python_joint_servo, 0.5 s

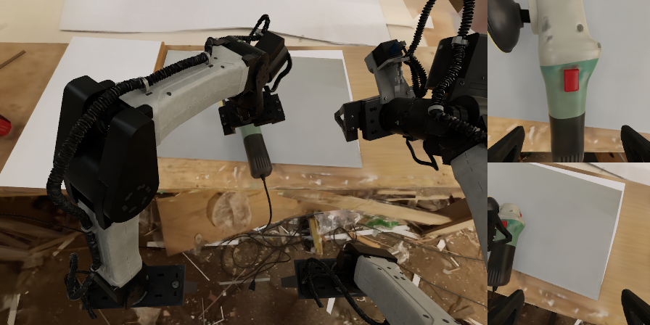R joints -12 59 59 -48 -15 -21, 291 -247 225, 68 13 -72, 24 -97 5, 93. L joints -38 116 98 -58 -2 -48, 352 -42 99, 21 -13 -97, 16 -97 16, 94. Camera -11 6 608, 45 -4 -89, -4 -100 2
right.servo_j([-0.206, 1.033, 1.027, -0.834, -0.269, -0.369])
right.gripper.move(0.093)
left.servo_j([-0.668, 2.018, 1.705, -1.011, -0.031, -0.845])
left.gripper.move(0.094)

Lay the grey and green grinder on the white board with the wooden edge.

right.servo_j([-0.206, 1.033, 1.027, -0.834, -0.266, -0.367])
right.gripper.move(0.094)
left.servo_j([-0.663, 2.112, 1.606, -0.819, -0.035, -0.843])
